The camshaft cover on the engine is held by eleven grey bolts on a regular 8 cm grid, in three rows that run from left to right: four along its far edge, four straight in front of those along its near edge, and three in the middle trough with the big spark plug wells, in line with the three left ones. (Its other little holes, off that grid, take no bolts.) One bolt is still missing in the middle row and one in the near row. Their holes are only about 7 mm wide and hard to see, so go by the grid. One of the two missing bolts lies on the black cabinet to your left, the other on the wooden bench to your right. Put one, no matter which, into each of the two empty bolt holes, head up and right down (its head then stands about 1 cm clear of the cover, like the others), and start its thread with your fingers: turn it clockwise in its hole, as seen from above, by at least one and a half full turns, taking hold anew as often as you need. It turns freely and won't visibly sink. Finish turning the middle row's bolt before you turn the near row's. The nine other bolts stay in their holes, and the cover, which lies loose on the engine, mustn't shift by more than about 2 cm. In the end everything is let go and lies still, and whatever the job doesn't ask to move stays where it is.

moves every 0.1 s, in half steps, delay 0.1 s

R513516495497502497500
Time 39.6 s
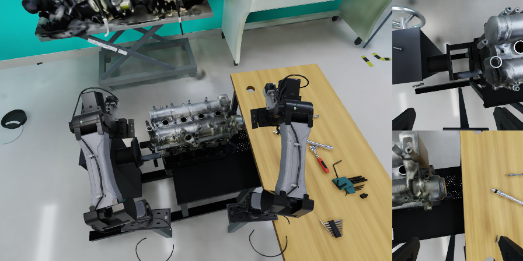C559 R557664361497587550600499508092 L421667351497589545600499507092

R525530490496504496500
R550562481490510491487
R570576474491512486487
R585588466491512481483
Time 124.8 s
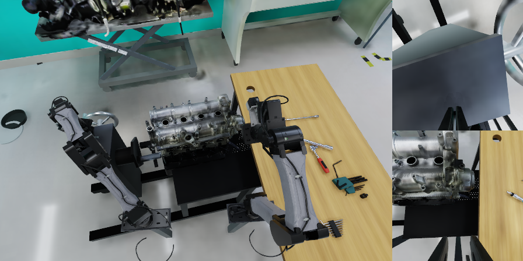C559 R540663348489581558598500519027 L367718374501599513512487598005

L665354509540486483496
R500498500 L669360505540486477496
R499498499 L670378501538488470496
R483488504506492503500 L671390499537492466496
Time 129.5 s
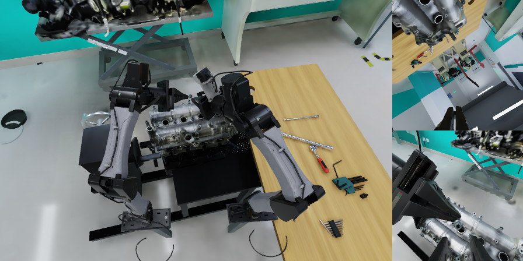C559 R491635364434543562568500573027 L485642371580549535497445583005

R477514528 L500504500
R481510526 L500504500
R487506523 L500504500
R491502519 L500504500
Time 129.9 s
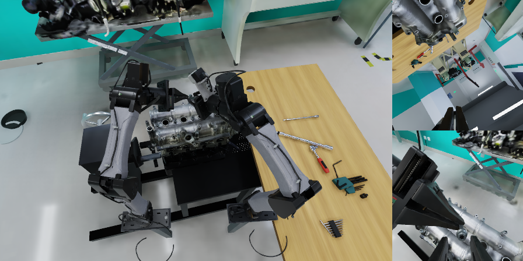C559 R488637366434543561568500574027 L485642371580549535497445583005

R494502516 L500504500
R496502513
R495504512
R495504512
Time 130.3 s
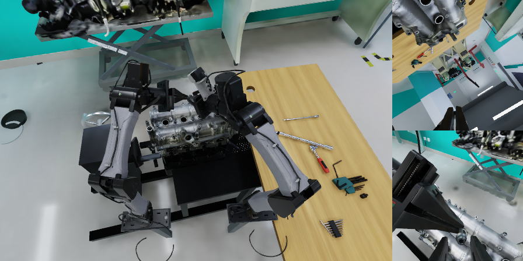C559 R487637367434543561568500574027 L485643371580549535497445584005

R495504512
R496502510
R499502507
R499500504
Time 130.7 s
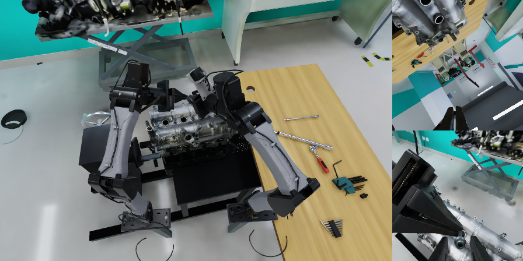C559 R487637368435543562569499573027 L485643371580549535497445584005

hold
hold
hold
hold
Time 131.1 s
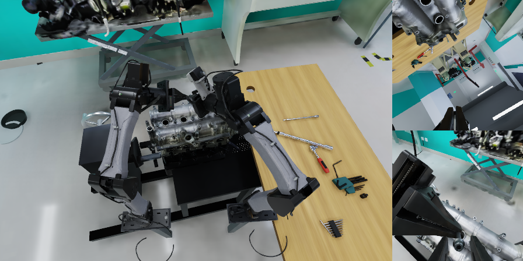C559 R487637368435543563569499572027 L485643371580549535497445584005

hold
R501500499501498501473
R501500499501498501473
R503500500501500499489
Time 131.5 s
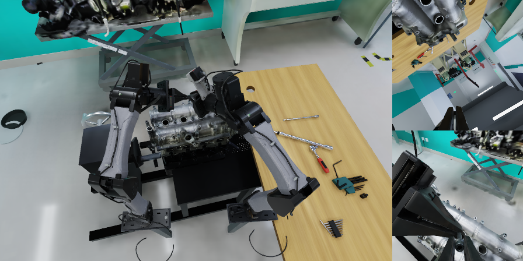C559 R487637368435543562569500572012 L485643371580549535497445584005

R503498500501500499489
R503498500501500499489
L500498500500500500518
L500500500500500500518
L500498500500500500514
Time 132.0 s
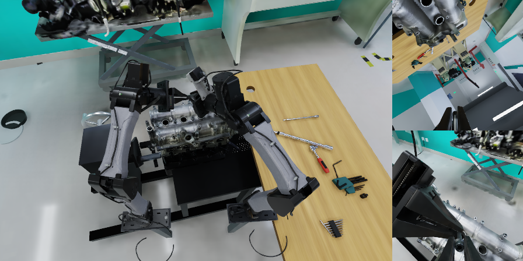C559 R486637368435543562569500572012 L485643371579550535497445584014

hold
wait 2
L490494499
L480490495
L459482492
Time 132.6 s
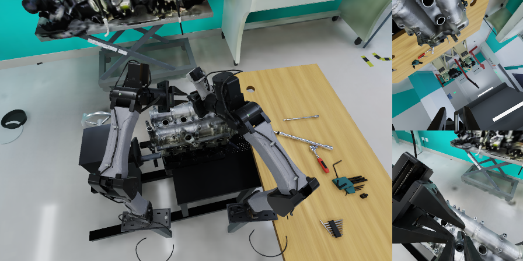C559 R486637368435543562569500572012 L484643371579550534497446584021

L443474488
L441476487
L454482482
L475492483500506497500
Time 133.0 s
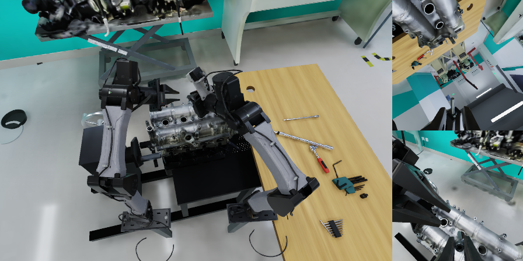C559 R486637368435543562569499573012 L477640370578550537496445584021

L488494486500506497500
L494496492
L496494496
L496492499
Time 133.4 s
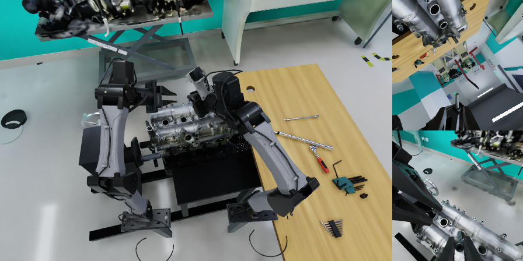C559 R486637368435543562569499573012 L475640368579551535497447585021

L494492500
L494492500
L497494500
hold
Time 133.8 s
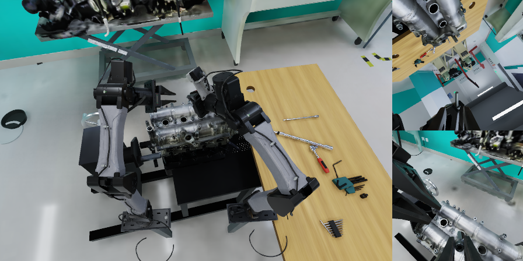C559 R486637368435542563569499573012 L474640368580550535497446584021

hold
hold
hold
R511518499494504497490 L490506493509500511500
R520534499489510498490 L482512487519502520500
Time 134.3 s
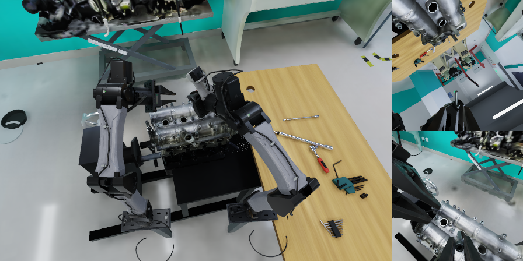C559 R487637368435543562569499573012 L474639368580549534498445584021

R541572497476520491490 L462528471539508546500
R561608496463530488490 L441540455557512568500
R580636495451542482490 L425544440571520589500
R592648494447548481490 L413546435577526603500
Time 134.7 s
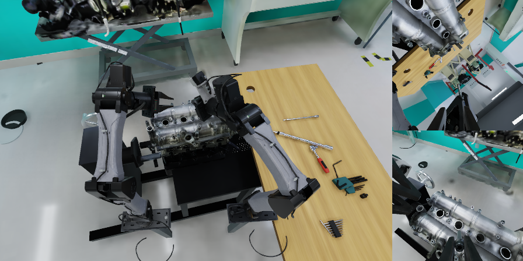C559 R491646368442552563574502567012 L471644364573557538514433573021

R590650490447550478490 L406552436575536614505
R589646489445552477490 L401560442568540621505
R573626485451548477490 L400564447560548628500
R560614487452546475490 L398564445551552631500
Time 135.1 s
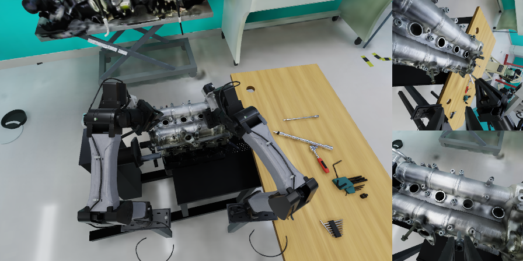C559 R503666368463572559588507548012 L460650353550571551558430541026

R546610491455542475490 L401556448541554630500
R539604490456538474490 L407550448534556626500
R532580489466532477490 L420538460523548605500
R526558489474526481490 L431530469515538587500
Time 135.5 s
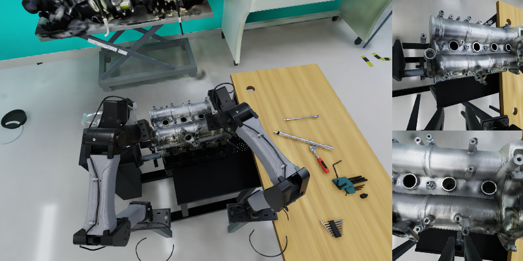C559 R510679368482585549595504530012 L448659344522580556595468507026

R518532489484518488490 L451516485511522559500
R512520490491512492490 L469512493507512539500
R509514490493508493490 L476506497505504524500
R507514490493506496490 L483502498506500517500
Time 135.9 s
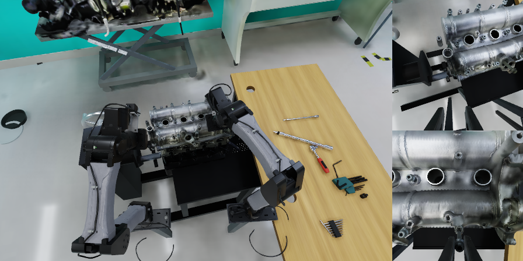C559 R512683368489589545597500523012 L443662342510581557599493493026

R505514488493506496490 L483500498505496513500
R504514490493506496490 L486500498506494511500
R504512493493504496490 L487498499506496508500
R503512494494504497490 L492498500506496505500
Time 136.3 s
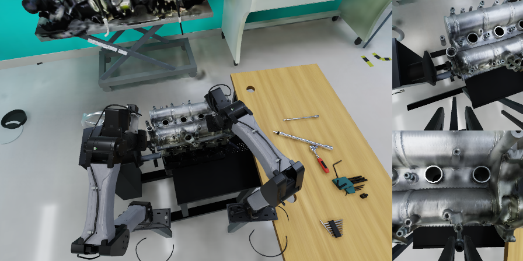C559 R512684367491590543598500521012 L442662341507582557600497492026

R501508499 L495494506506496503500
L498496509
L500496508
L503498506
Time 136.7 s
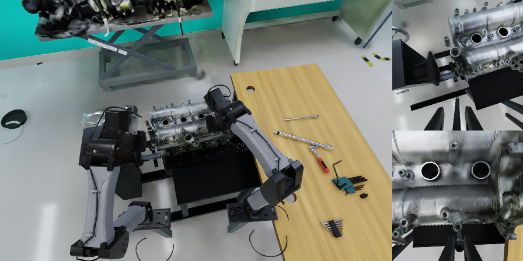C559 R512685367492591542598499520012 L441662341504581559600500493026

hold
hold
hold
hold
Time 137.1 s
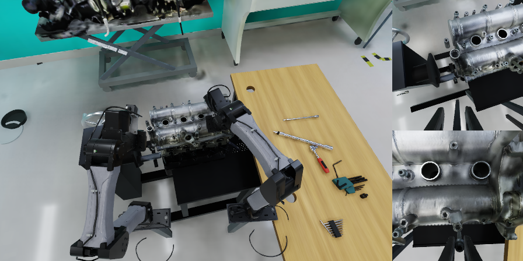C559 R512685367492591542598499520012 L441662341504580560600500493026

hold
R500502503
R500506503
R499510504499500499490
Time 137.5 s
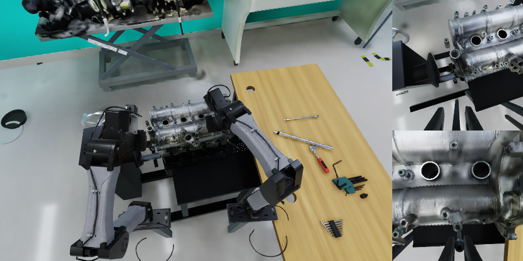C559 R512685367492591542598499520012 L441662341504580560600500494026

R497512506
R497516506497500497490
R497514506497500497490
R497514506
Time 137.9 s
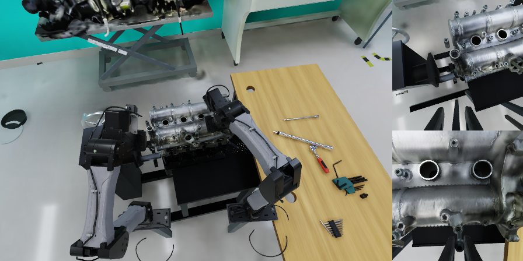C559 R512686367493591540598498520012 L441662341504580560600500494026

R499514504
R500518503
R500526503
R500534503
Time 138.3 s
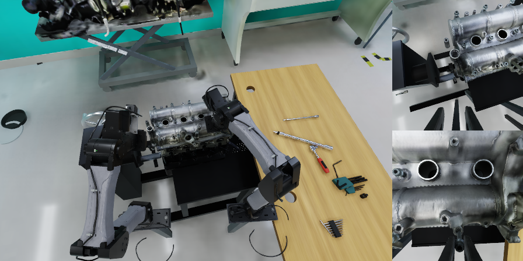C559 R512687367494591540598498520012 L441662341504580560600500494026

R500530500
R501520501
R501512501
R503510500
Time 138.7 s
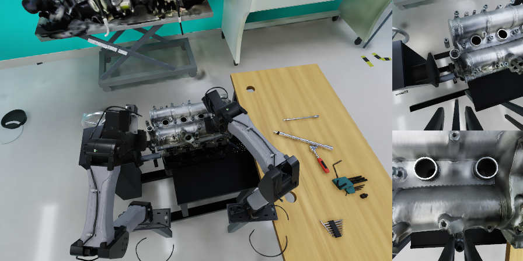C559 R512690367494592539598498520012 L441662341504580560600500494026

R503512500
R501512501
R501508501
R503502500
hold
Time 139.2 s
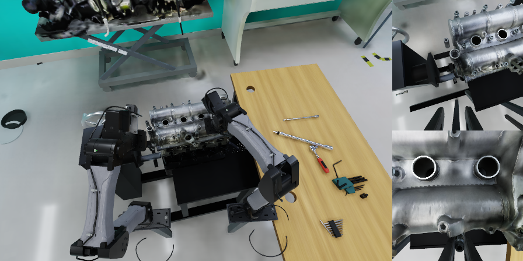C559 R512691368494592539598498520012 L441662341504580560600500494026

hold
hold
hold
hold
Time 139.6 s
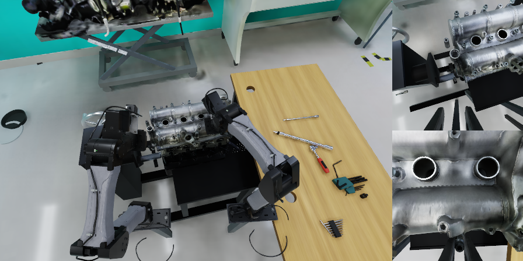C559 R512691368494591540598498520012 L441662341504580560600500494026

hold
R500502497499500499514
R500502497497500500511
R500500497497500500509
R500496500
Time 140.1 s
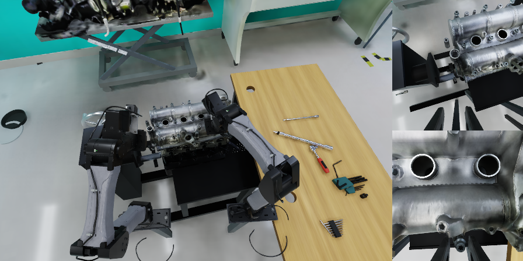C559 R512692367494592540598498520023 L441662341504580560600500494026

R497496500
R497496500
R499492499498474490500
R499490499499450480500
R499486499501410466500
R498488496501380457500
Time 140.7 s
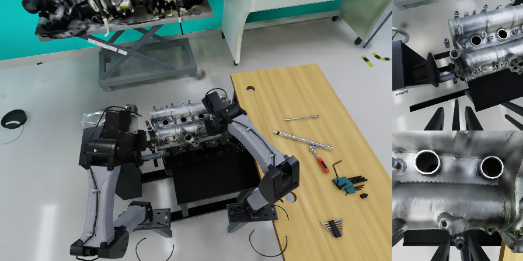C559 R512691367494592539594492532023 L441662341504580560600500494026

R500492494502356450500
R500494494502342448500
R498496493505334447500
R495498493505330447500
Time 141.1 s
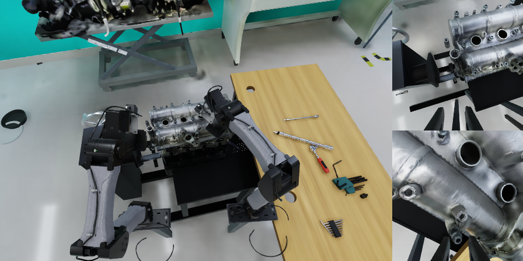C559 R513690367492593535552474581023 L441662341504580560600500494026

R494498492508328450500
R493498493508326453500
R494500495508342461500
R494500495506358467500
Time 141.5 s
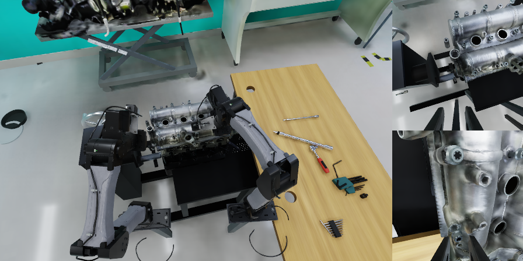C559 R513690367489594531472467590023 L441662341504580560600500494026

R493506493505394477500
R490510491502424486500
R488510489497452494500
R488512486494470500500
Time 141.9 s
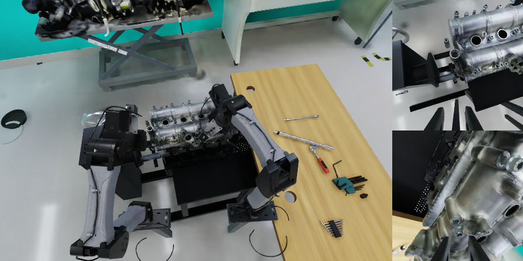C559 R514689368488595530430470565023 L441662341504580560600500494026

R490510488493482502500
R490512488492488503500
R490510488493492505500
R491510489493494505500
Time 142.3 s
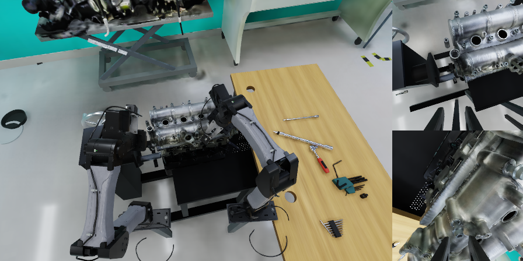C559 R514689368487595529424471559023 L441662341504580560600500494026

R491510489493496505500
R493510493494496503500
R494510495
R496508496
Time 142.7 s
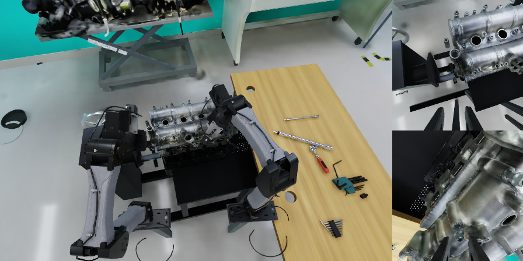C559 R513690367485595527423471557023 L441662341504580560600500494026

R499506499
R502500504
R503496506
R503494506
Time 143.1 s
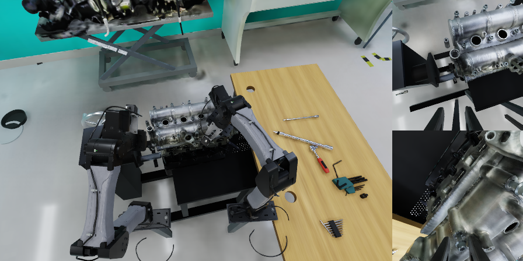C559 R512691366483596524423472557023 L441662341504580560600500494026

R504496504
R506496505
R504496504
R504496504
R504496504
R504496504
R500496503
R500496503
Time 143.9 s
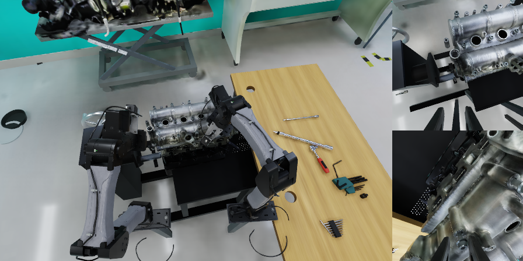C559 R513691366485596525423473558023 L441662341504580560600500494026

R499496501
R500496503
R499496501
R499496501
R496496502
R497496503
R497496503
R497496503500502500486
R499498501500502500485
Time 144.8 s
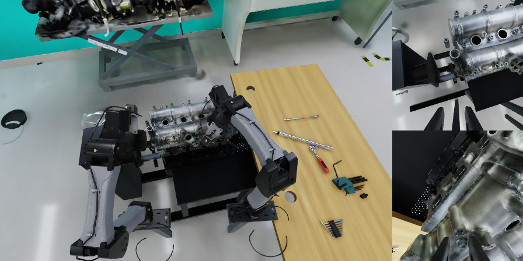C559 R513691366485596525423473558019 L441662341504580560600500494026

R500500503500502500493
hold
hold
hold
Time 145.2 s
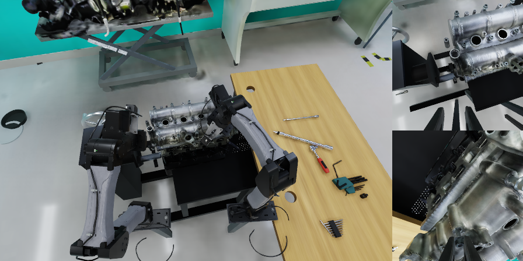C559 R513691366485595526423472558011 L441662341504580560600500494026

R500504500496516504500
R500506500495532509500
R500506500487570520500
R500506500482604529500
R500506500478630536500
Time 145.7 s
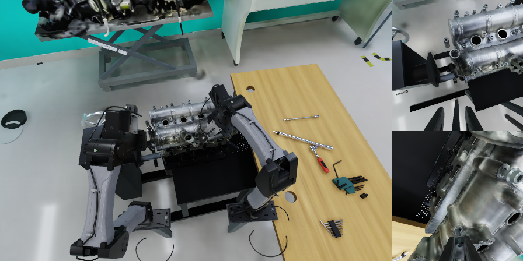C559 R513691366485595526437471572011 L441662341504580560600500494026

R499506501474644541500
R500506500472652542500
R500506500472654542500
R499506499471656544500
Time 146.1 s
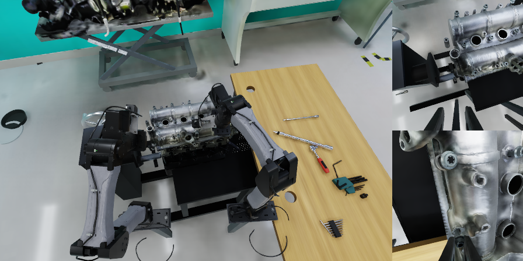C559 R513691366485595526500474597012 L441662341504580560600500494026

R500506500471656544500
R500506500471658544500
R500506497471656544500
R498508496471656544500
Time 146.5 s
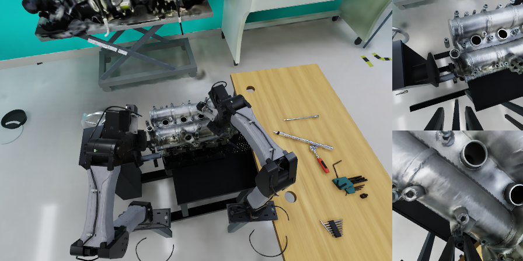C559 R512691367485595526570492571012 L441662341504580560600500494026

R501508496470656545500
R500508494470656545500
R500508494470656545500
R495508493468656547500
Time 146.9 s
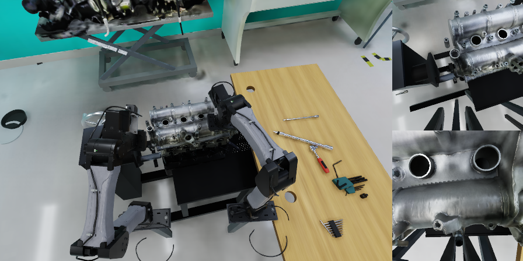C559 R513690367485595527599514504010 L441662341504580560600500494026

R497508494468656547500
R497508494468656547500
R494508495470654548500
R494510495470654548500
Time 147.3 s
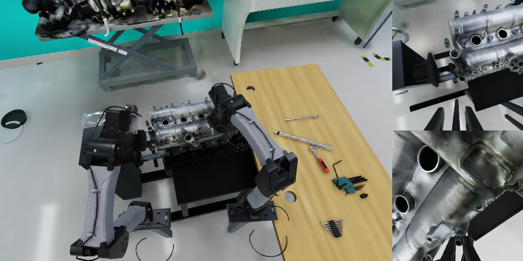C559 R513690367486595527570529435010 L441662341504580560600500494026

R494510495470656548500
R493510496478612536511
R493510496484570523511
R494510495491534513507
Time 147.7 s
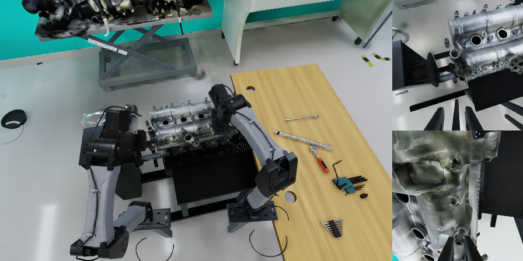C559 R513690367486595527509528405016 L441662341504580560600500494026

R496510496493516507500
R496510496496508504500
R496508496496504504500
R496502496499484499500
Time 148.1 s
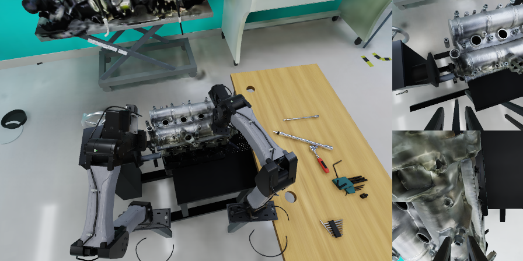C559 R513690367485595526497526404020 L441662341504580560600500494026

R498496496503468494500
R497496494509426481500
R496496496516392471500
R496496496520366464500
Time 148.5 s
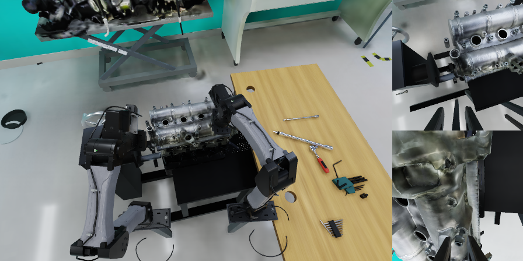C559 R513690367485595527513528405020 L441662341504580560600500494026

R497498494522354461500
R495500493522346458500
R495500493523342456500
R500500494525342455500
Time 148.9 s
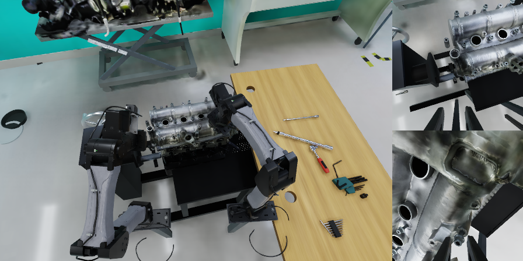C559 R513690367485595526571529436020 L441662341504580560600500494026

R498498496525340455500
R497498494525340455500
R497498494526340456500
R498496496526340456500
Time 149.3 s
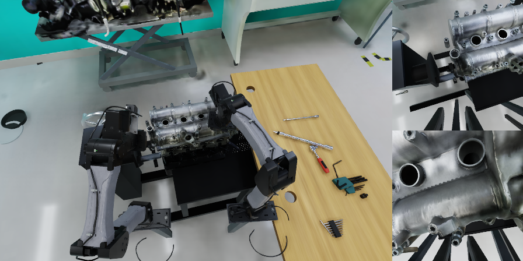C559 R513690367485596526599515502020 L441662341504580560600500494026

R498496496526340456500
R498496496528340455500
R497496494528340455500
R497496494526340456500
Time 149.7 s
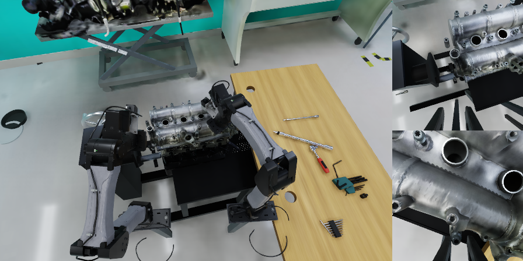C559 R513690367485596525573493568020 L441662341504580560600500494026

R500496494528340455500
R498496493528340455500
R500496494528340455500
R500496494526340456500
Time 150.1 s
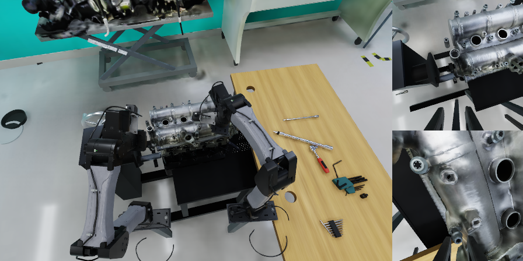C559 R513690367485596526506475597020 L441662341504580560600500494026

R497496492526340456500
R492500490520368467500
R490506488514394475500
R488506484505430486500
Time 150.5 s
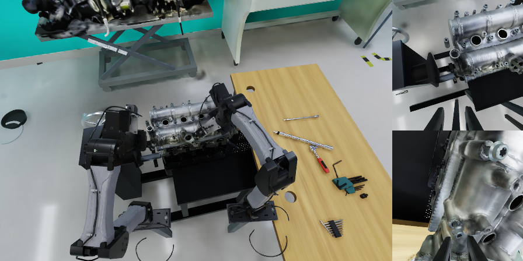C559 R515690369488595528442470576020 L441662341504580560600500494026

R488506481500454494500
R486508479496470499500
R486508479496478502500
R488508478494482503500
